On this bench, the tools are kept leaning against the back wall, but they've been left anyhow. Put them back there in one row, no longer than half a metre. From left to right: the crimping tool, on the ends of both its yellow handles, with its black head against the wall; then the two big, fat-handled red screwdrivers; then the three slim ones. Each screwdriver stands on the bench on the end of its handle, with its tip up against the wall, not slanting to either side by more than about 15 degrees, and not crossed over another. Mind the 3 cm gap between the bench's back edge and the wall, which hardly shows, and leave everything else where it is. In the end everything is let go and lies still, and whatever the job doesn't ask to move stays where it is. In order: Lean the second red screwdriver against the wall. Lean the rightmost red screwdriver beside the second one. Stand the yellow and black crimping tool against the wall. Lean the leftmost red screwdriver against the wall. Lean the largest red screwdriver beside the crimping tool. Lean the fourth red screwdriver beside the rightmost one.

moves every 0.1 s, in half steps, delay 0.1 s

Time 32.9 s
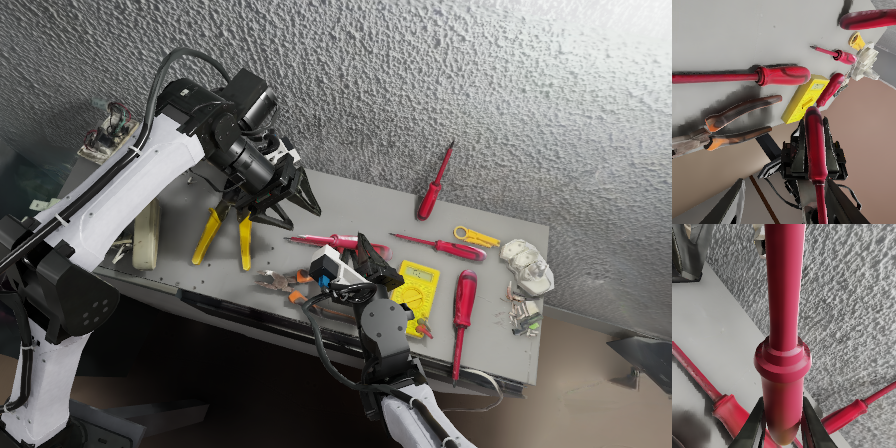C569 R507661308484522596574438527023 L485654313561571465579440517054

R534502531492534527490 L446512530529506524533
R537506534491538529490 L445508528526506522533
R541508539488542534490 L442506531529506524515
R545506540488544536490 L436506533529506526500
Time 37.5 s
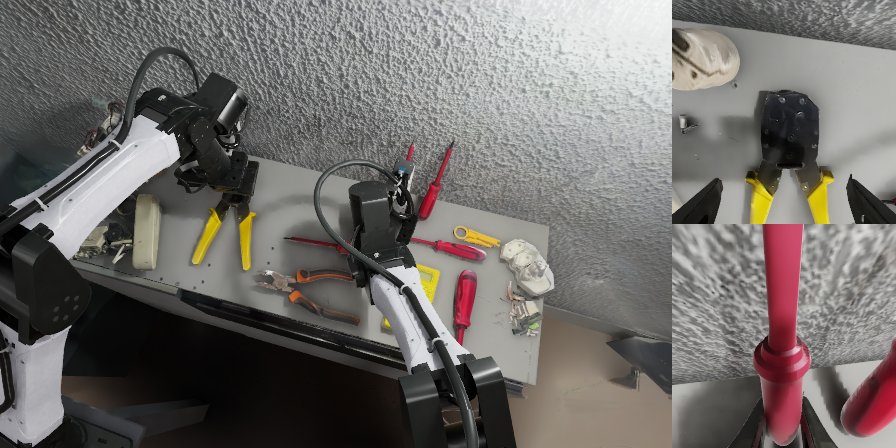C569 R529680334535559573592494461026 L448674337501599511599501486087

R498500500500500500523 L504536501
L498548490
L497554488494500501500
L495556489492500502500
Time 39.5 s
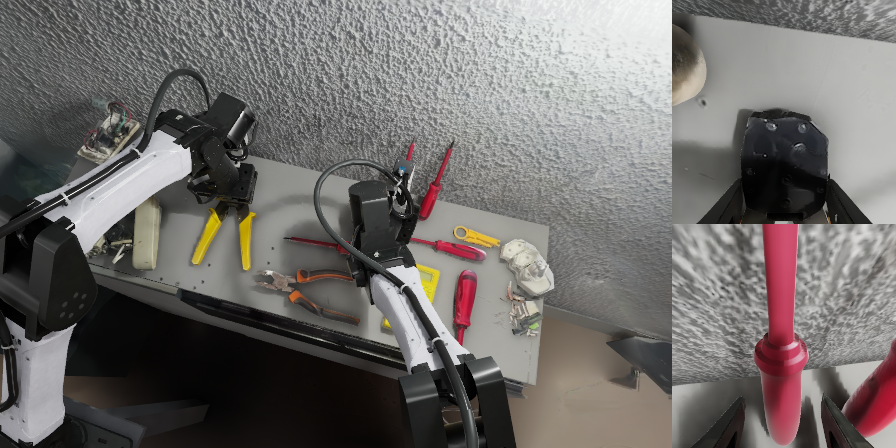C569 R529680335535559573592495461053 L449685338502599512599500485056

L497506497498498500460
L497506497498498500460
L497506497
L497506497
L497506497
L497506497
L497506497
L497506497
L497506497
L497506497
R495492487 L497490495
R489484474 L496472493
R485476458496496499500 L496444491
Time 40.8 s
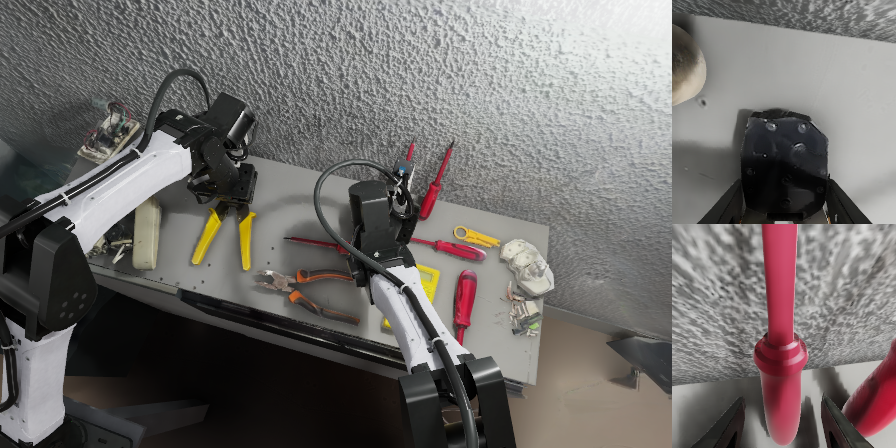C569 R529681334535559573592494461053 L449685338502599512599500485056

R479462448493490496500 L497414488
R475440459497488497500 L502404501507500496490
R475430473497482495500 L515380517524500490490
R478440477489474490500 L518358524536502487490
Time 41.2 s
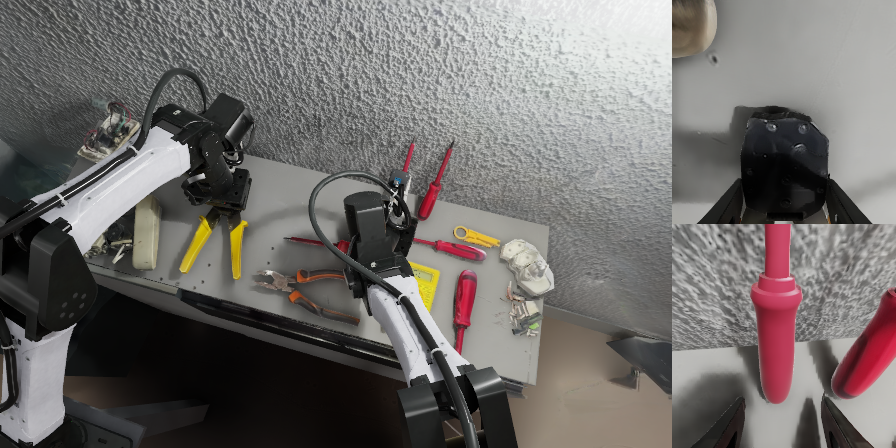C569 R528681328535563570592490463053 L446683333497600503599504485056

R480456478487472491500 L517350520540502486490
R474460480483466490500 L516344523549504483490
R472456480481462488500 L512352522554504484490
R467446485480456486500 L507372519550504487490
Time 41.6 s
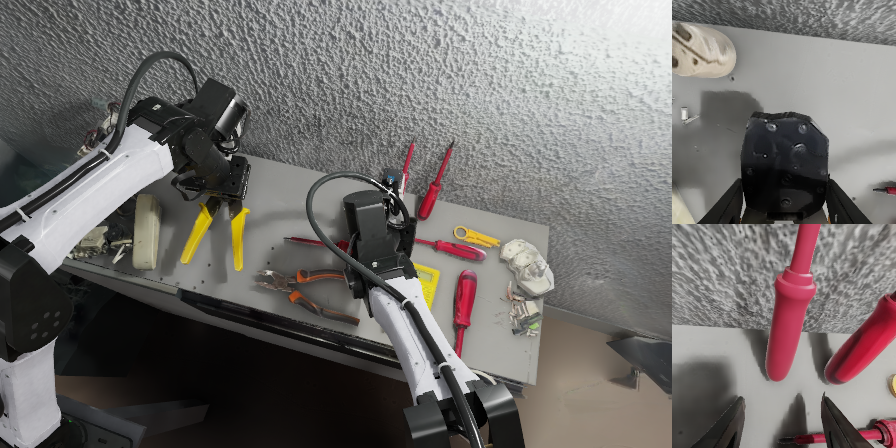C569 R526680324531569565595481475053 L449670335503598519599500484056

R464432497484454487500 L504384517547504490490
R463424501487452489500 L505392519547504490490
R463424501487452489500 L505396519548504492490
R465428499485450489500 L505396519549504492490
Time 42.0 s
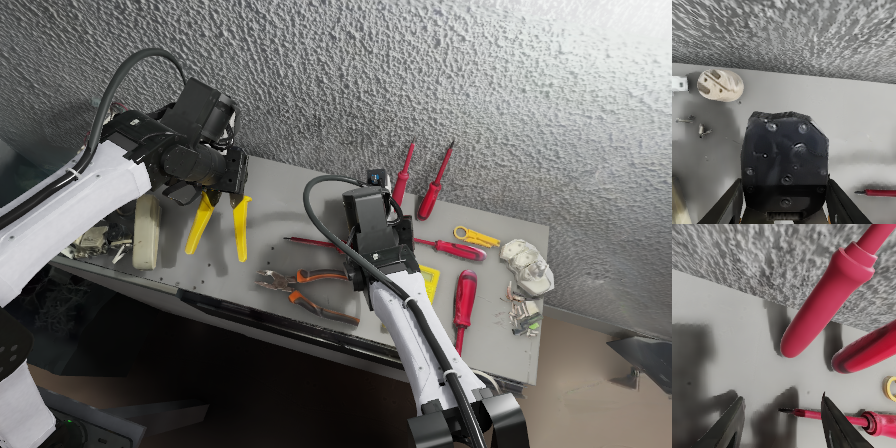C569 R524679320525578557596471497053 L451662338509592538598498482056

R465432499485450491500 L503394522549504490490
R465436499485450491500 L503392522549504490490
R468444496485450491500 L501390522549504492490
R467454494485448491500 L503390522549504492490
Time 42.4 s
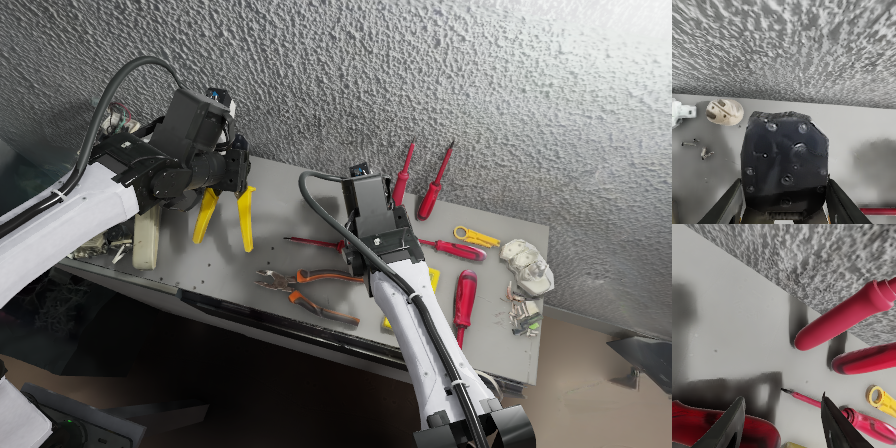C569 R520673319519584551592467521053 L453657341514583554598497480056

R470466489481448490500 L503390522549504492490
R470476489481448490500 L504388524549504492490
R470486489479448491500 L504388524551504491490
R473502484477446491500 L504386526551504491490
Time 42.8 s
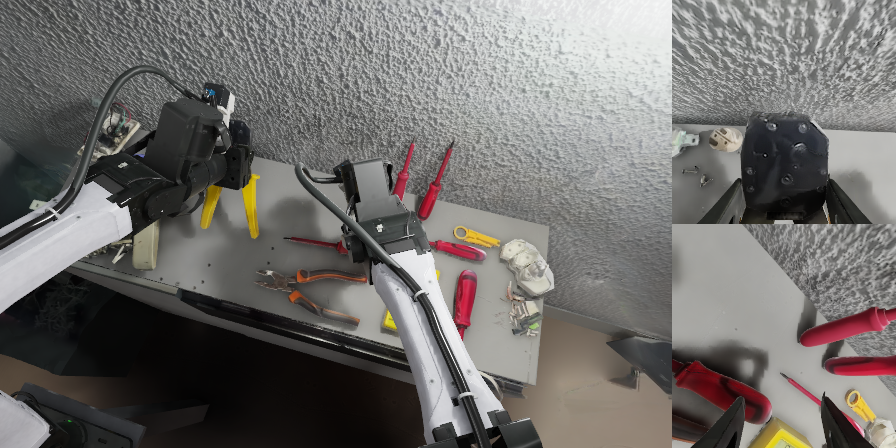C569 R518667316514588544583465544053 L456652344519571568597497476056

R473506484477446491500 L504386526551504491490
R473506484478446493500 L503388530549502492490
R476504485478446493500 L504390532549502492490
R475506484478446495500 L504396534551502489490
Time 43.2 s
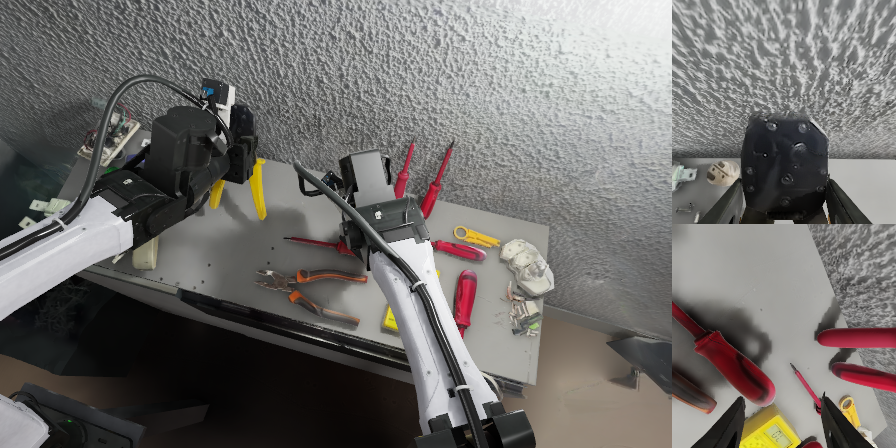C569 R517668313511593534568468566053 L458647349523555580596498473056

R475510484478446495500 L505406536549502492490
R477512483478446495500 L501444531538502495490
R478512485481450497500 L497476528525500500490
R479510489485458500500 L495496520515498502490
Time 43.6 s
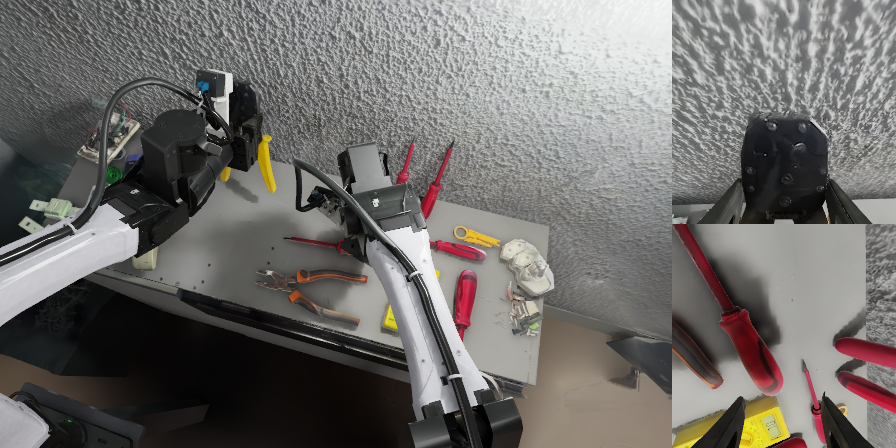C569 R515669310509597523549475583053 L461640354528536589595498470056

R479508491488462501500 L494494516511498501490
R479506491488466501500 L494476518514498499490
R481508490488468501500 L494462518516498496490
R479510491490470502500 L492460518516496496490
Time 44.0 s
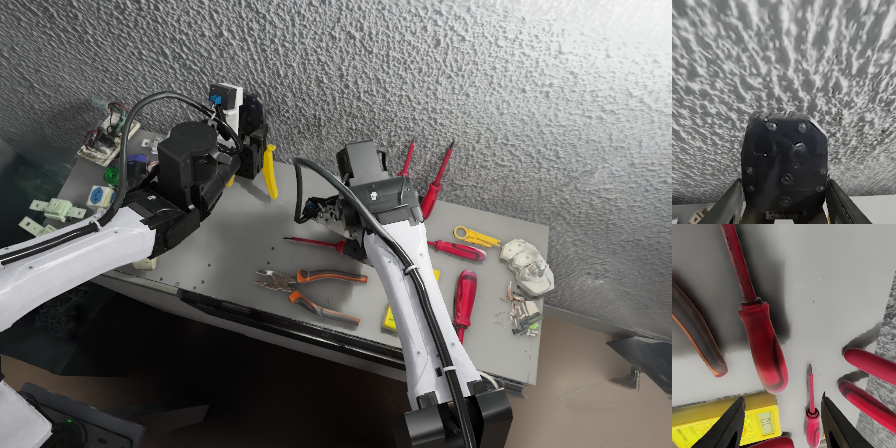C569 R515670309509598518536480591053 L462648355528537589595500470056

R481508490492476502500 L492460517514496497490
R481510490492478502500 L492462517514496497490
R482512492492478502500 L490460517514496497490
R482516492490476502500 L490462517513496495490
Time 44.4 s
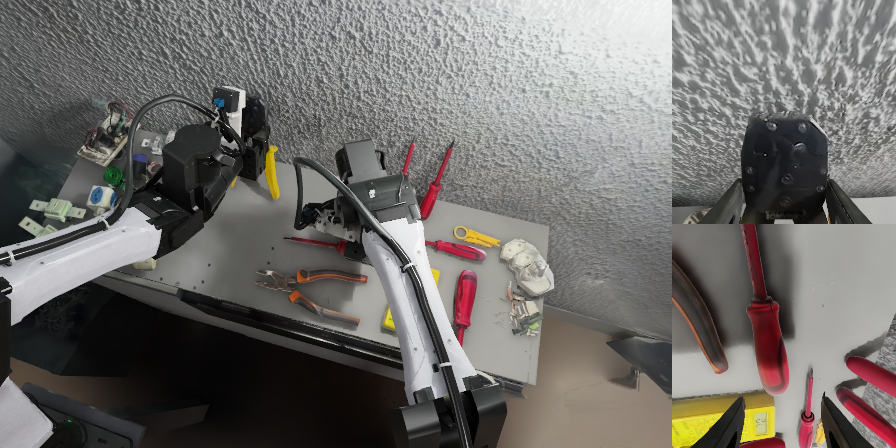C569 R515671309509598516527483595053 L462651356528537589595500470056

R482514492493480504500 L490458517513496495490
R482510494495486505500 L489452515514496497490
R482504492495490505500 L489448515513496495490
R483504490495492505500 L489444515515496494490
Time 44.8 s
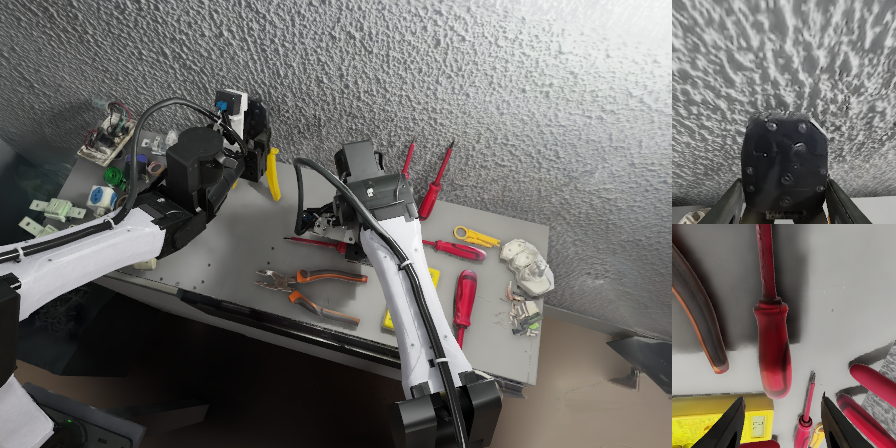C569 R515672309510599514522485596053 L462653356528537589595501470056

R482504494497492505500 L489444515515496494490
R482506492495492505500 L489444515513496495490
R485506491495494505500 L489452513512498497490
R489504497497496505500 L492454510512498497490
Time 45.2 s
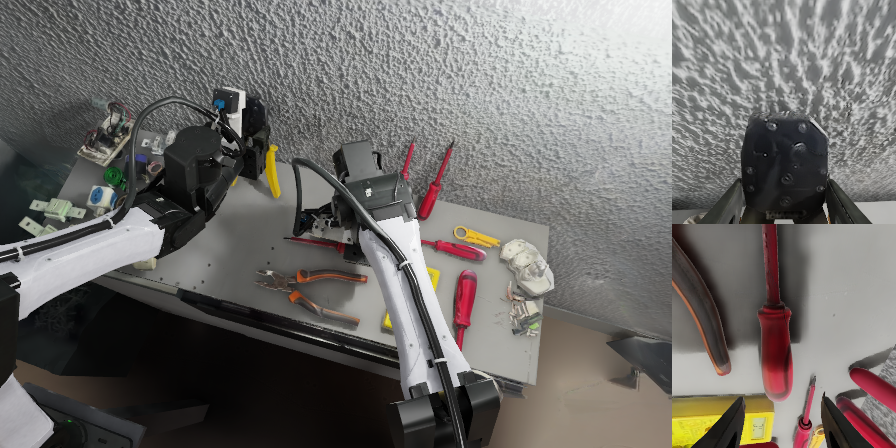C569 R513673308508599513520486597053 L462652357528535589595500470056

R495502497 L498454507510498498490
L500460502507500496490
L502462501507500496490
L502466501507500496490
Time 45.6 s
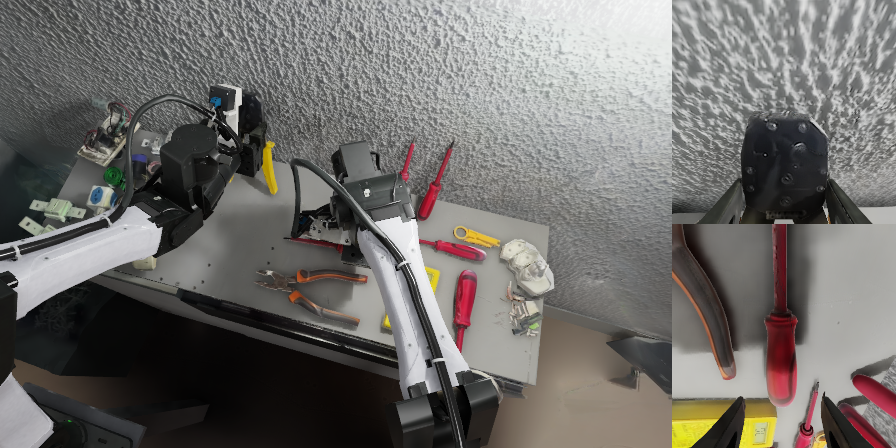C569 R512673308506599512519487597053 L460650358527534590596501471056

L503474503
L505486503
L505492503
L504496501
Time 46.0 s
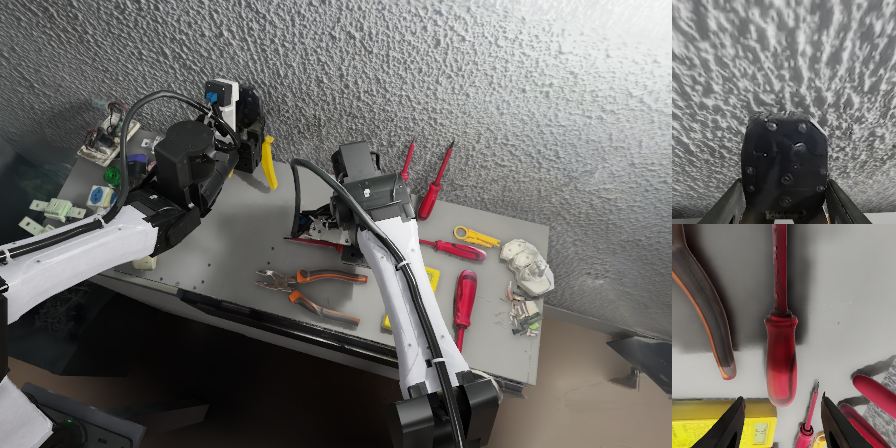C569 R512673308506599512519487597053 L460647358527531591596501471056

L502496501
hold
hold
hold
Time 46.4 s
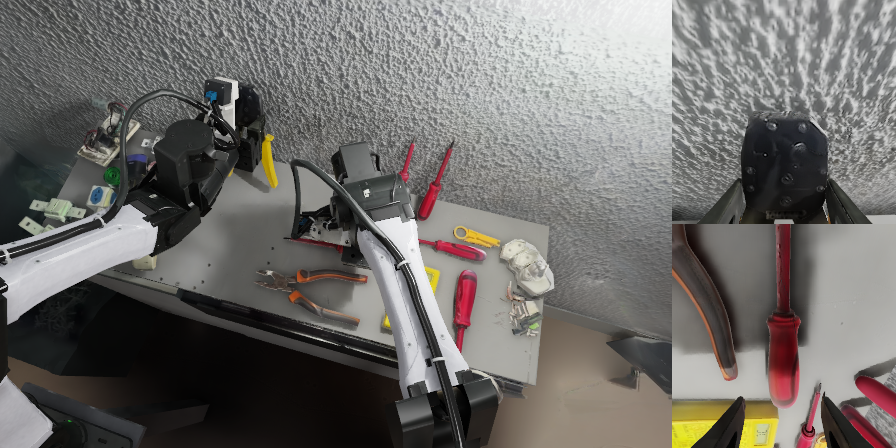C569 R512673307506599511518488598053 L461646358527531591596501471056

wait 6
L502510501
L504520501498502500490
L505528503
L504538501
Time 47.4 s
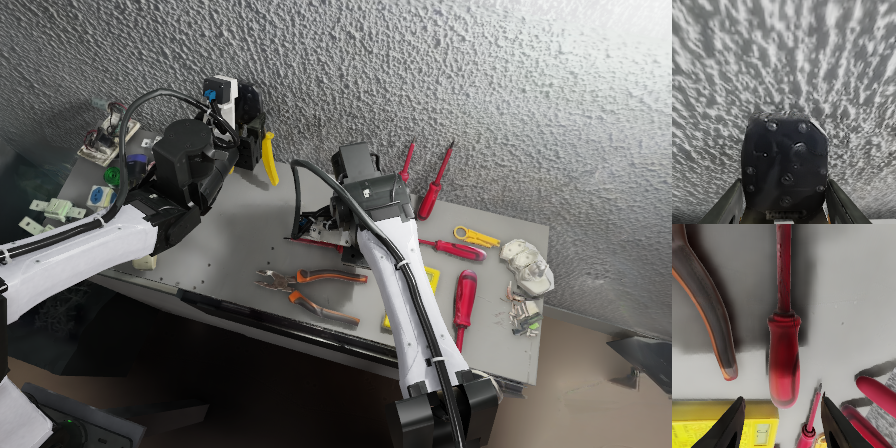C569 R512674307506599511518488598053 L461645358527529592596500471056

L505546503494502501490
L504552501493502504490
L504562501491502504490
L504572501489504505490
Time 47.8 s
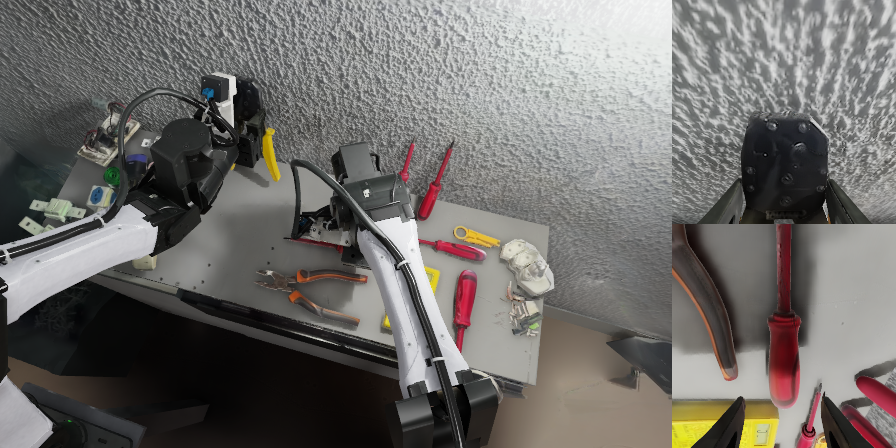C569 R512674307506599511518488598053 L461643359528526592596499471056

L504576501487504505490
L504572499487504505490
L501566498487502505490
L501560498489502505490
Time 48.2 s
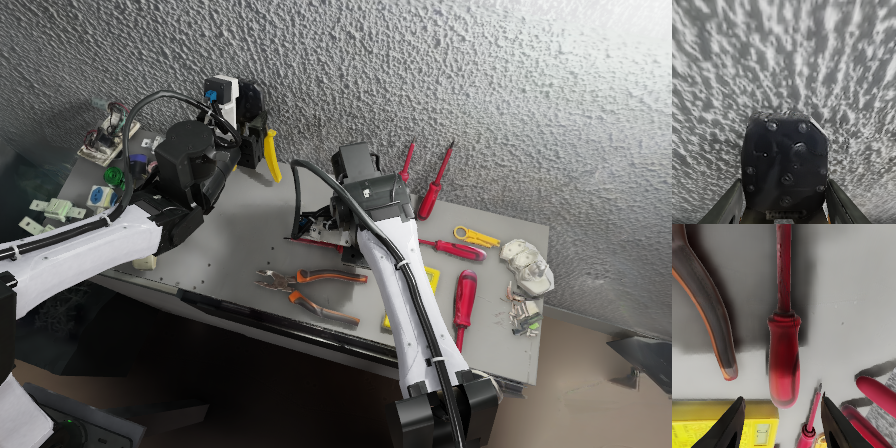C569 R512674307506599511518488598053 L461645359528526592596499471056

L501558498489502505490
L501560498489502505490
L501560498489502505490
L499552496489502505490
L499534496493502504490
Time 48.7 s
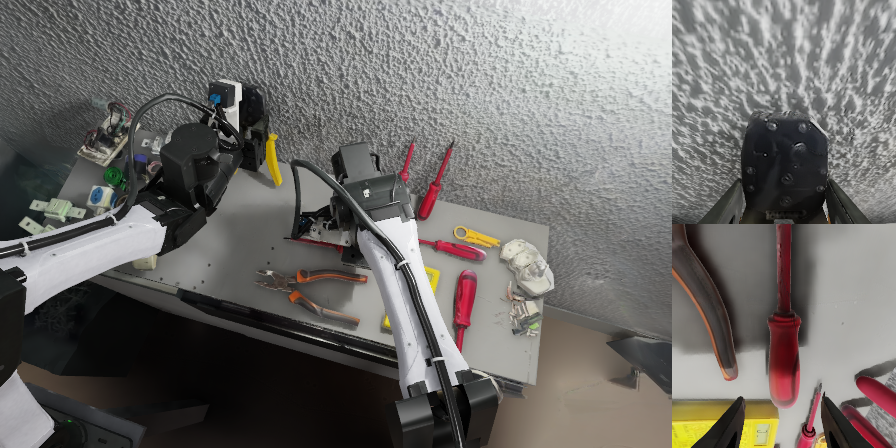C569 R512674307506599511518488598053 L462649360528529592596500471056

L497518495
L495514495
L495514495
L495514497
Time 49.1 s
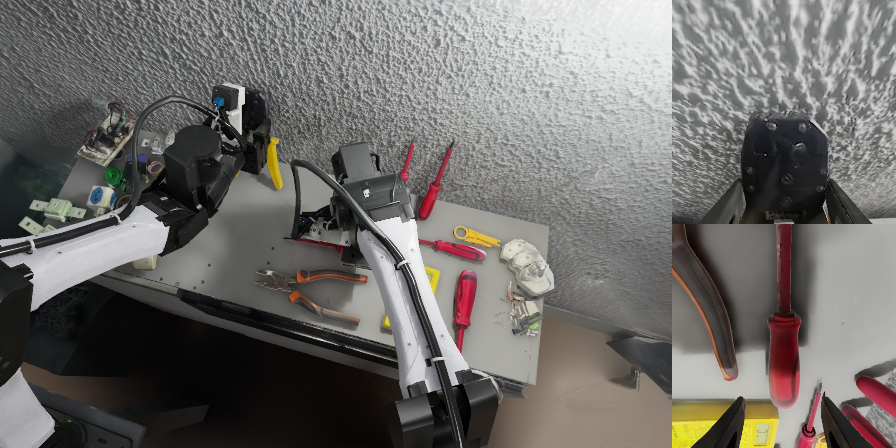C569 R512674307506599511518488598053 L462651359529530591595500470056

L496510499
L498506499
L498504499
L498504499
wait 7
R503514503 L498502500500500500534
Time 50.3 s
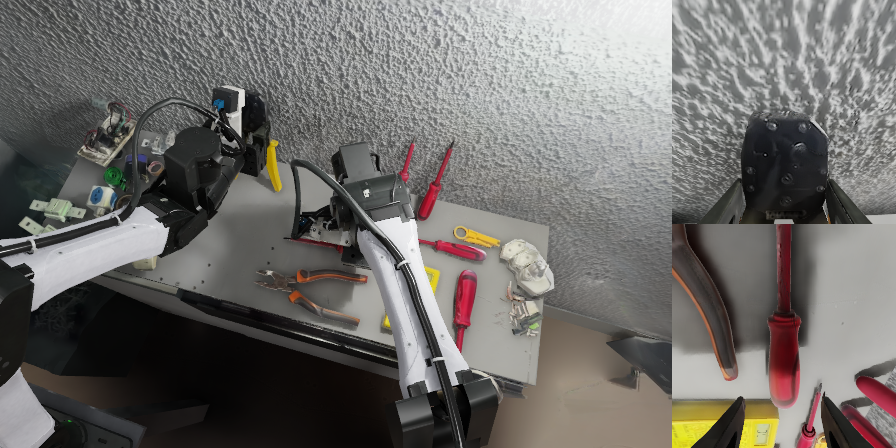C569 R512673307506599511518488598053 L462652359528531591595500470056

R505530505 L500502500500500500534
R503528505 L500504500498500500526
R503528503 L500506498
R502524508 L500506498
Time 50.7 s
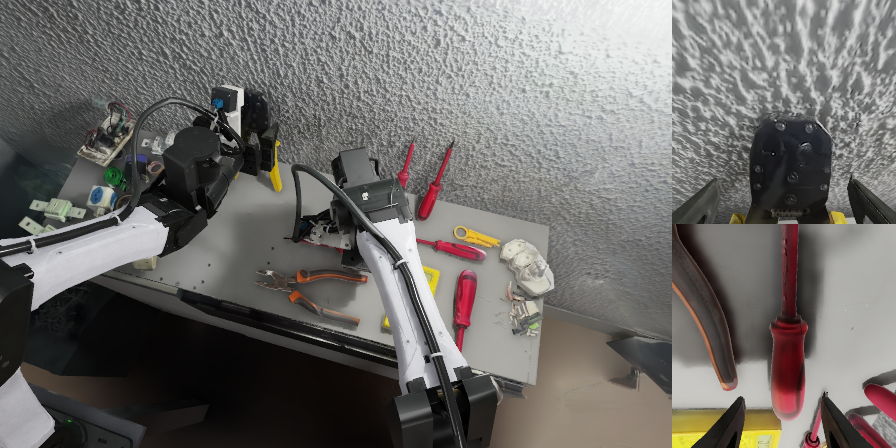C569 R512677307506599510518489598053 L462651359528530591595500470088

R504524507502500500500 L500504498
R504522507 L500504498
R504518507
R504516507
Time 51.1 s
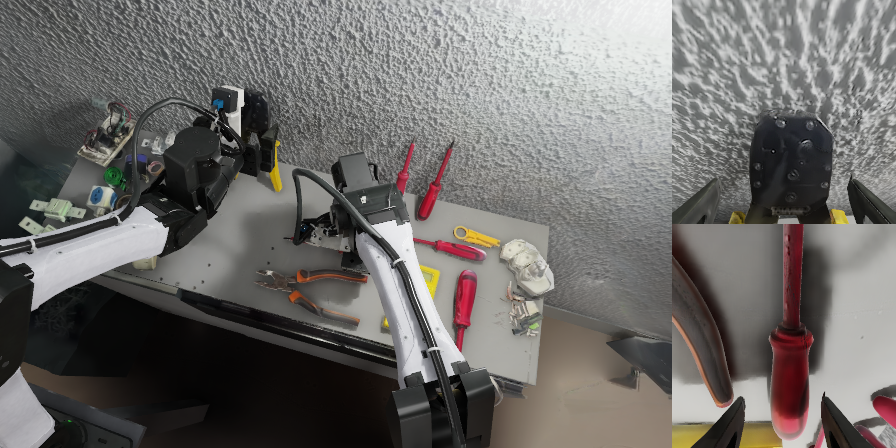C569 R512681307506599510518489598053 L461652359528531591595500470088

R504520507
R506522507
R506516507
R505514505
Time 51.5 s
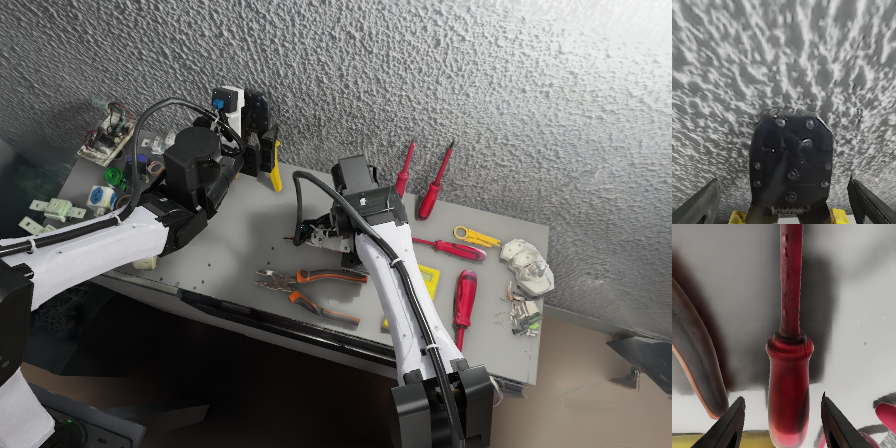C569 R512683307506599511518488598053 L461652359528531591595500470088

R505510505
R506508507
R506508507
R506508507
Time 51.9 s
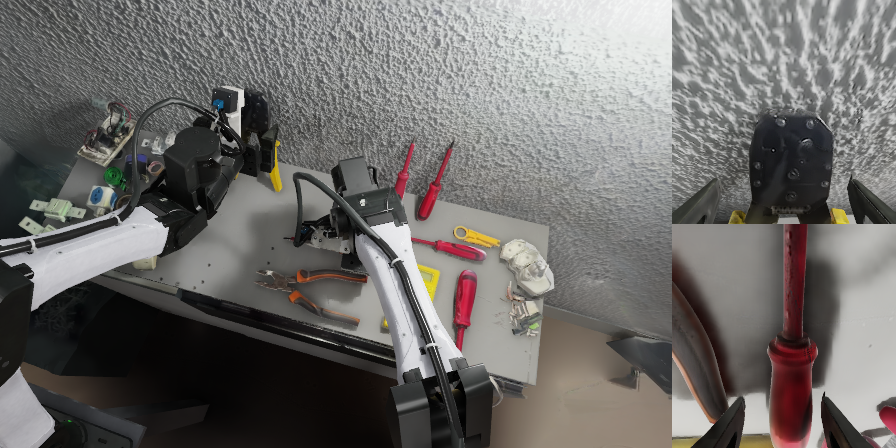C569 R512683307506599511519488598053 L461652359528531591595500470088

R505506505
R502506501500500498460
R500506502500500498460
R498506500500500498468
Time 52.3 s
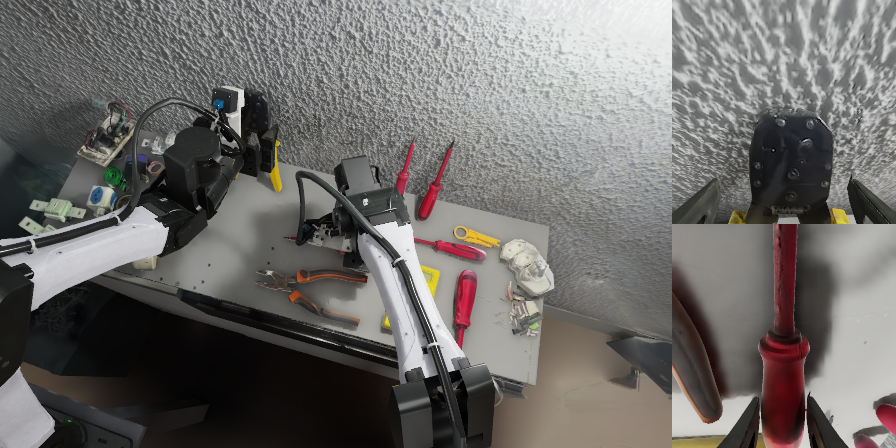C569 R513683308506599512519487597032 L461652359528531591595500470088

R498506500500500500470
R498506500500500500470
R498506500500500500470
R500506498
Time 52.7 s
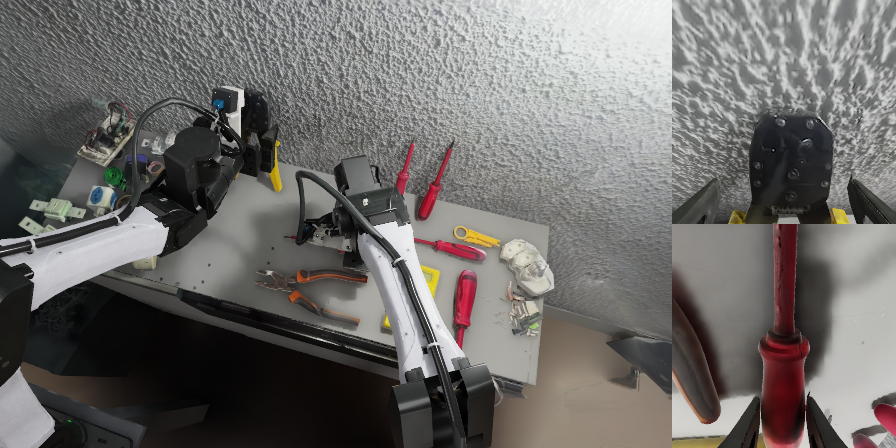C569 R513683308506599512519487597031 L461652359528531591595500470088

R500506498
R499506496
R499506496
R499506496
R500506498
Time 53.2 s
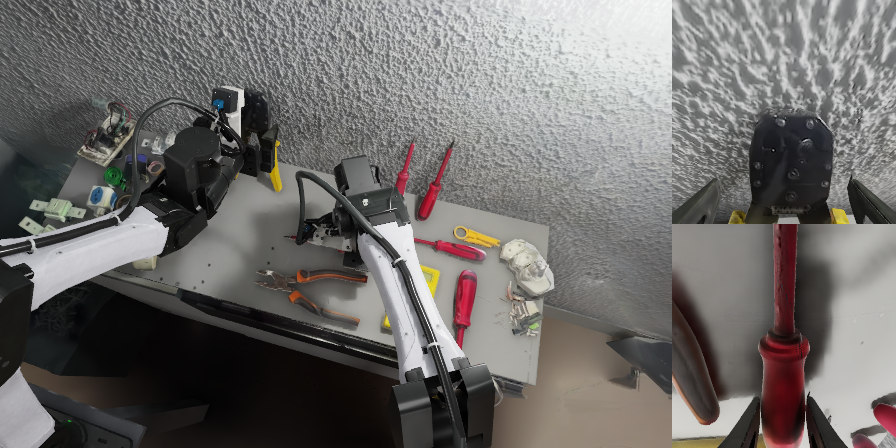C569 R513683309506599512519487597031 L461652359528531591595500470088

R500506498
R501506498
R501506498
R500488498 L497494486
R500470498 L493488471
R497448503503502503490 L480472452496500501500
R494432516510506508490 L469456442494498501500
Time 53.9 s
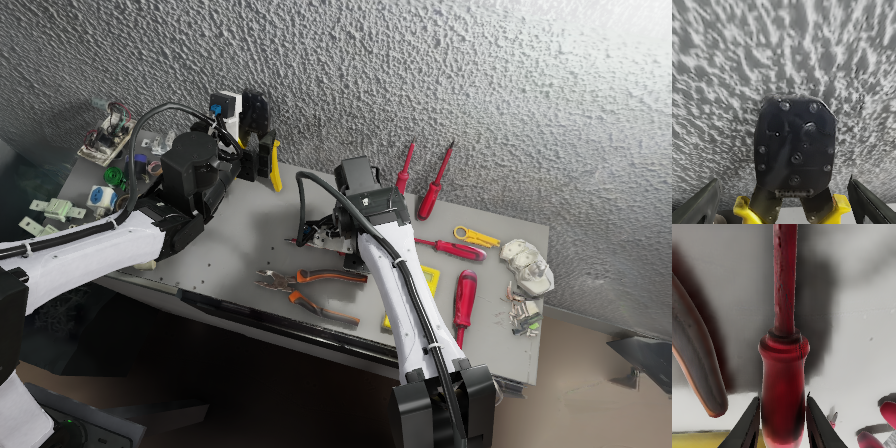C569 R514682307507599510519489598031 L459653356528534590595501470088

R493436520510506508490 L474452453496498501500
R489446523516514513490 L467450461492500502500
R484462527521520519490 L455460462483500504500
R484472518518524524490 L447458460479500505500
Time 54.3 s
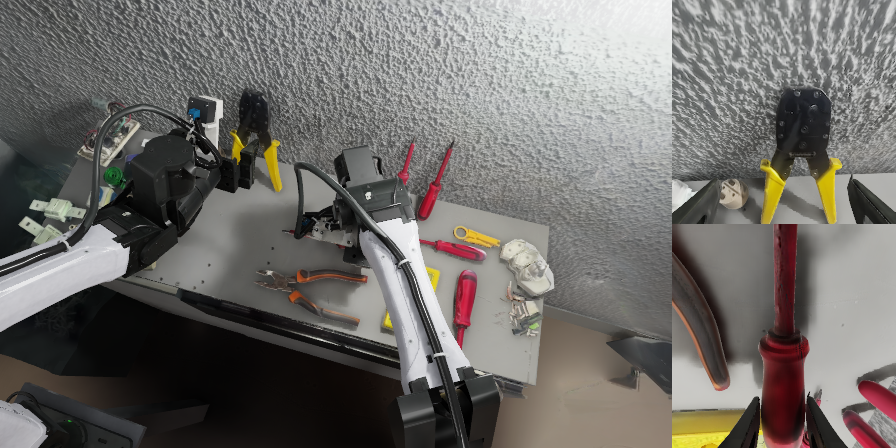C569 R513677309505599514521486597031 L453647347526541587595503470088

R485456514519526526490 L441444469483500504500
R483438523524526529490 L440440474484500502500
R481432523526526529490 L446432481488500501500
R478436526527530532490 L461428491494502500500
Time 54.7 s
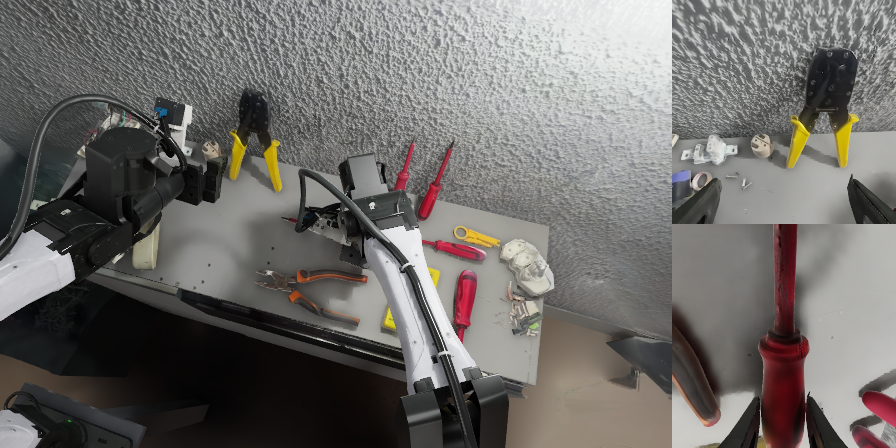C569 R511679311498598521533481592031 L441645338521558579596504471088

R474440529528534536490 L473430499500504498500
R473444532526536539490 L477440500500504500500
R475444531527536541490 L477448498499504502500
R473442532527536541490 L477448500499504502500
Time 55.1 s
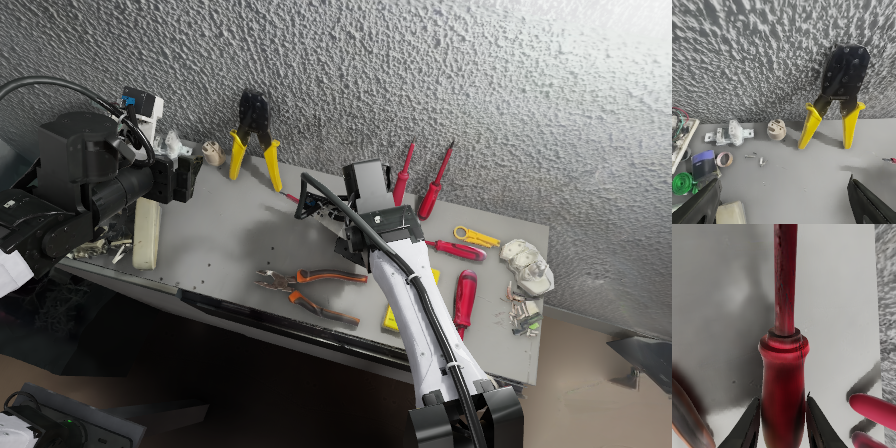C569 R508678316489593535549474583031 L434639335520564574596503471088

R475440531527538541490 L476444502499504502500
R473440532527538541490 L473444501499504502500
R473440532527536541490 L473444501500504502500
R472440530527536541490 L475444500500504502500
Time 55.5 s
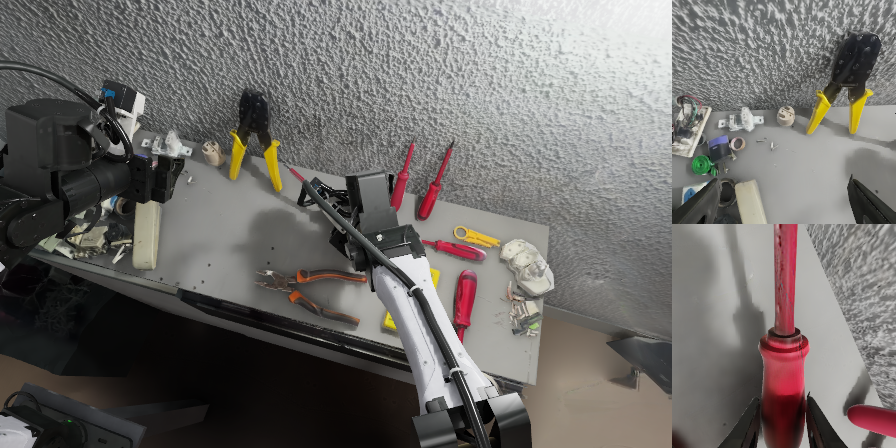C569 R505677321482584551568473568031 L428635332518570569596504471088

R474440529527536543490 L475446500500504502500
R471438526527534543490 L476448502500504502500
R469436524527534541490 L476450502500504502500
R471436524527534541490 L478450501500504502500
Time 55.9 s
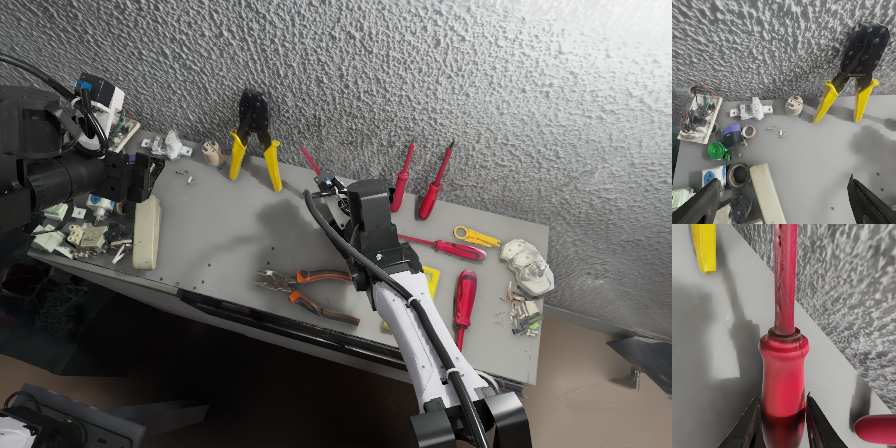C569 R503676326478572566583478551031 L423632330516575564596504471088

R476434527526536539490 L480452501500504502500
R482436527526536539490 L480454503502504501500
R485436531528538538490 L483456504502504501500
R489442530528538538490 L483460504502504501500
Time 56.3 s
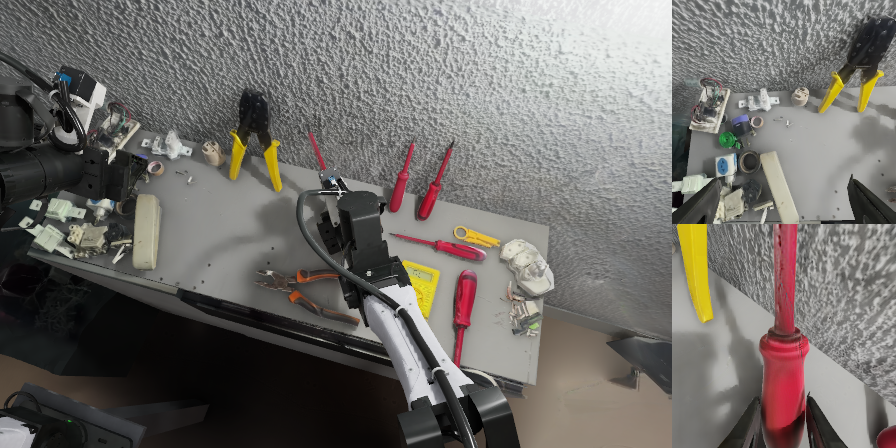C569 R499674330478558578593488535031 L418628328515578561595505471088

R491454529526538539490 L485460506502504501500
R496470532522538540490 L487466505502504501500
R499490535518538539490 L489468507502504501500
R504520534509530529490 L492472508
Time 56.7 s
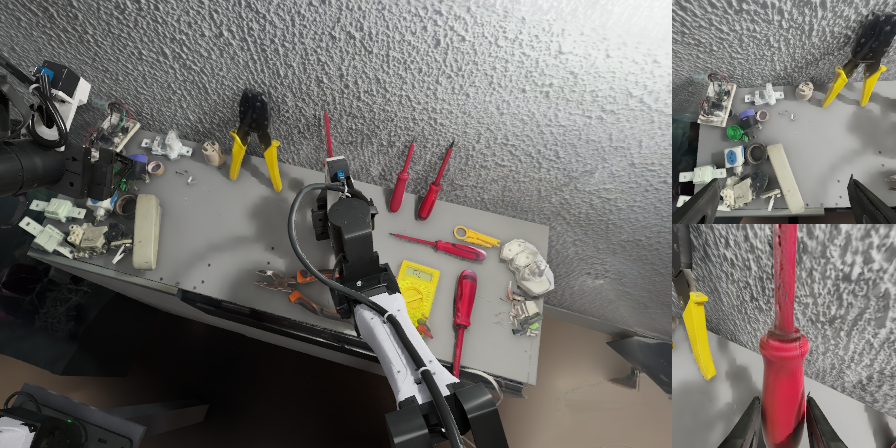C569 R498666334484540590599501517031 L415625326514580558595505470088

R504530532505522519490 L494474510504504501500
R502514534506514515490 L497478511
R500488539512510514490 L499480511
R497472536513506511490 L499480513
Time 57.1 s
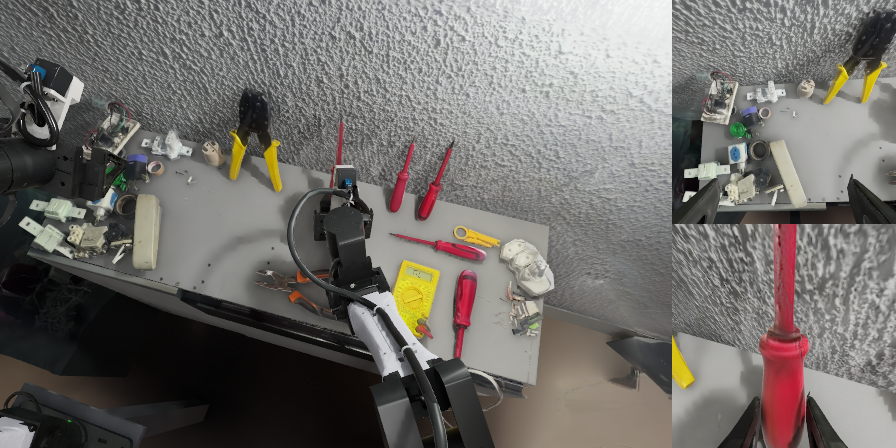C569 R499675336490540591599509507031 L414624326514580558595505469088

R498480532510506508490 L499480511
R500482531508504506490 L499480511504502501500
R500488531508504506490 L499480511
R499492529507502504490 L499478513
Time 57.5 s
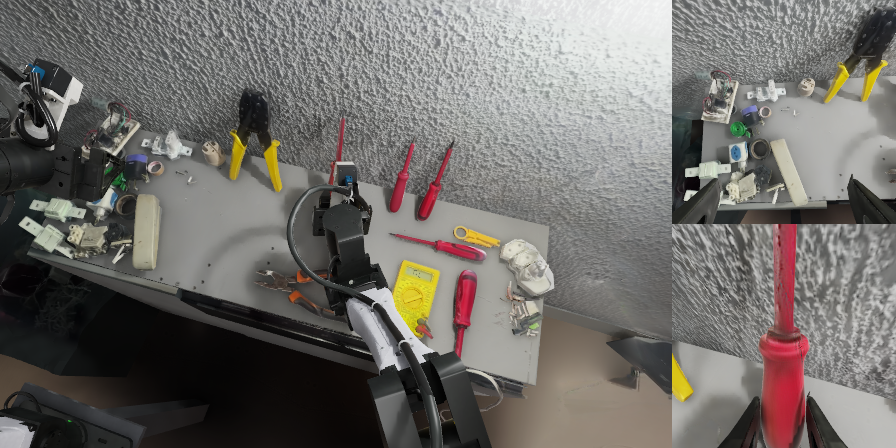C569 R499675339490538592599511506031 L414624325514581557595505469088

R499498527505502505490 L497480513
R500498525505502503490 L499480513
R501498520 L499482513
R502498516 L501482512
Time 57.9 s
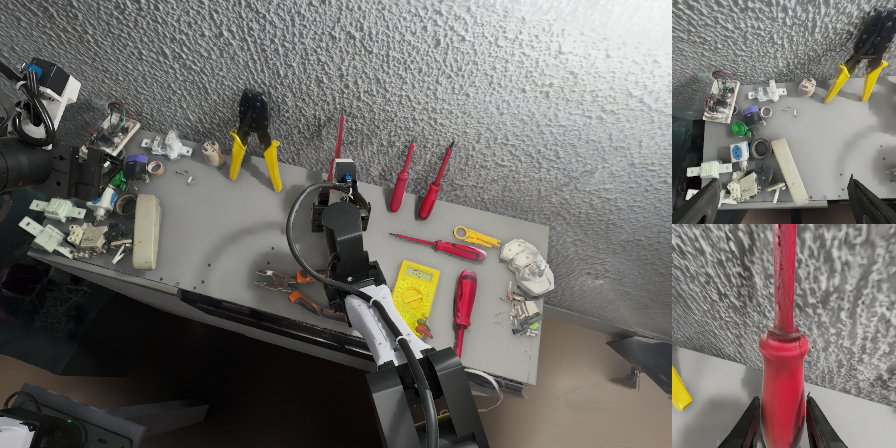C569 R498675340490536593599511506031 L413624325514581557595505469088

R502498516 L501482512
R502498516 L500488510
R502498516 L500498508
R503498512 L501504504
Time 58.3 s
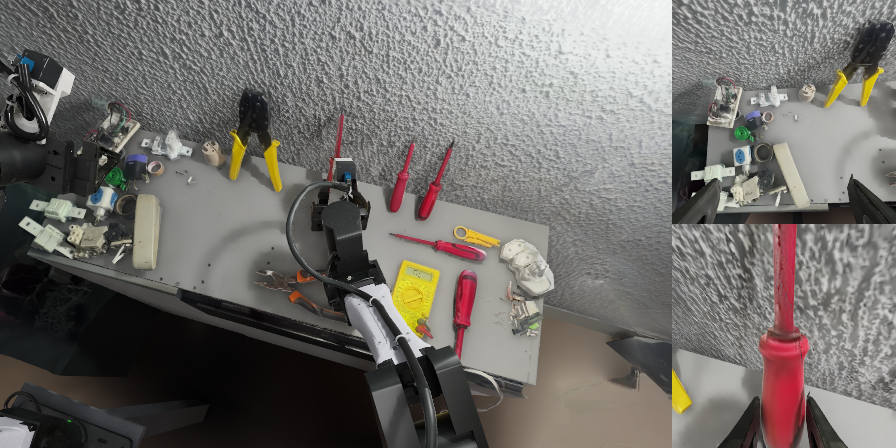C569 R498675341490535593599512506031 L413621326515579560595506469088

R504498507 L501506504
R503498505 L500504502
R503498505
R503498505
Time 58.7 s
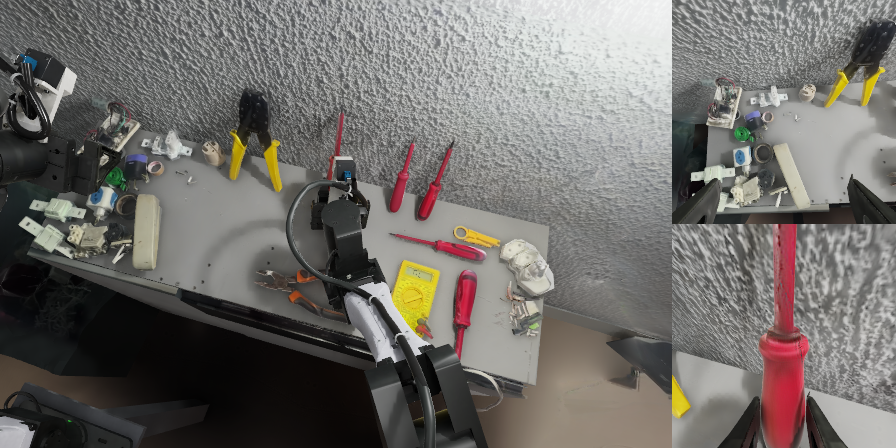C569 R498675342490535593599512506031 L413621327515579559595506468088

R503498505
R503498505500502502534
R503498505500502502534
R503498503500502502527
R500494502
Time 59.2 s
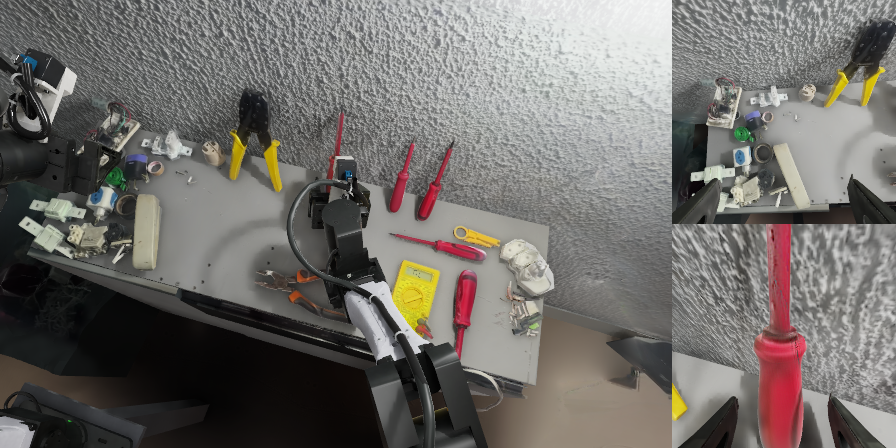C569 R499676342490535593599512506063 L413621327515579559595506468088

R499490502
R498492500
R500488484
R502484467
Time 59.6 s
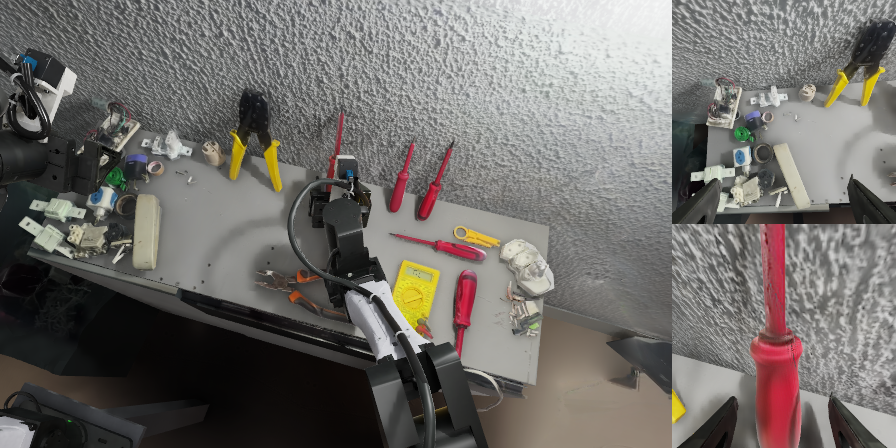C569 R499676342490535593599513505064 L413621327515579559595506468088

R514476441492500500500
R523452426490502500500
R520426441495502503500
R534420448493504504500
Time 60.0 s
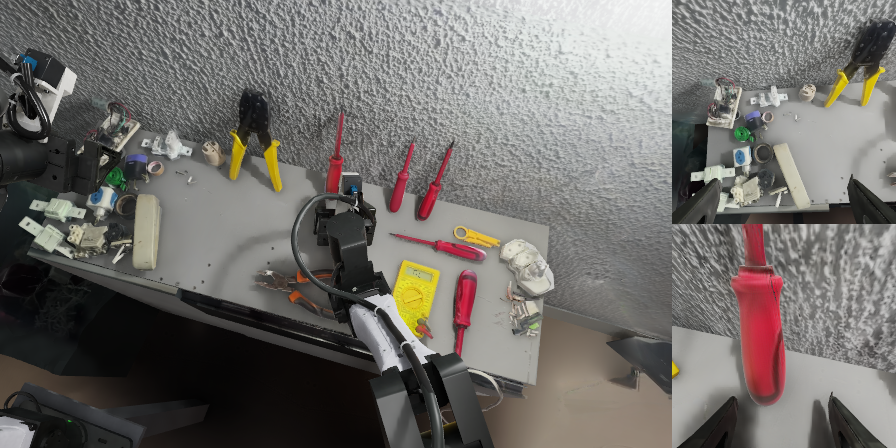C569 R502679334492543590599511504064 L413621327515579559595506468088

R552440446482504502500
R565456440478506501500
R566454444479504505500
R562454443479502505500
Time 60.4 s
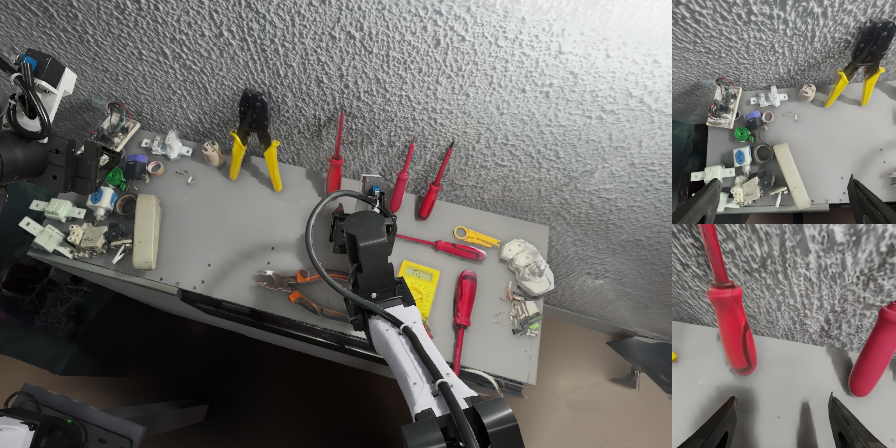C569 R511673325497555584599510497064 L413621327515579559595506468088

R560456444479500505500
R537462460489498505500
R538466462489498505495
R546476451481498505495
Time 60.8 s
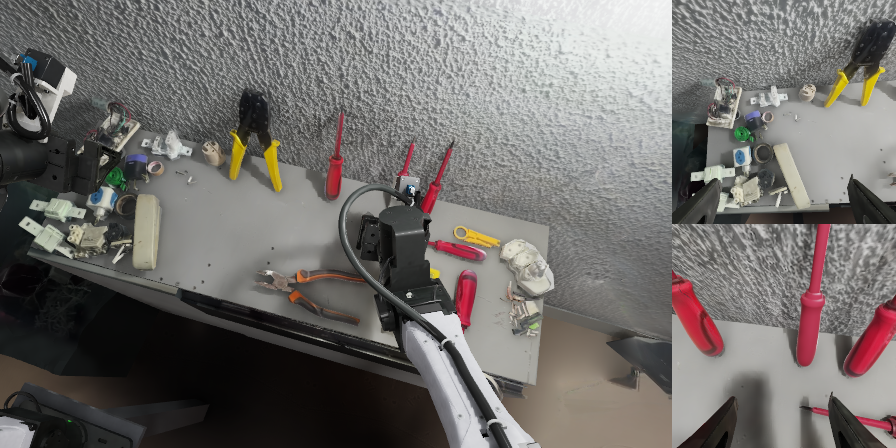C569 R522669319500565576599510491063 L413621327515579559595506468088

R559472446478498503500
R542458469491498504500
R539448476495496503500
R545450472488494503500
